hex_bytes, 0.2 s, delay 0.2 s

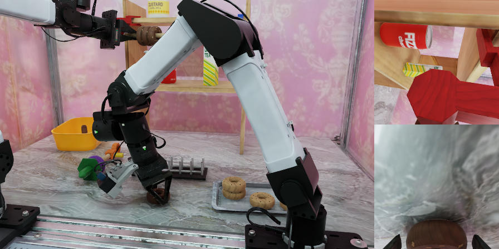R -69 337 675, 26 96 11, -40 0 91, 70. L -158 -20 972, 74 16 65, 9 -99 14, 13. Camera 358, 0 25 97, 100 0 0

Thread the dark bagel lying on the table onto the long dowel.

8008008008008008008D0800800800800800800FFF
